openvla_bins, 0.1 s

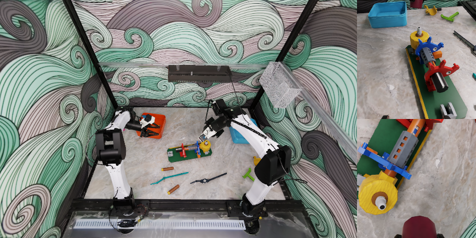R 158 79 836, -38 43 82, -63 -77 11, 30. L -123 68 852, 94 25 25, -5 79 -61, 46. Camera 887, 1 -65 -76

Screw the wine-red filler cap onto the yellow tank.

129 128 131 123 139 122 0 128 128 128 128 128 128 122
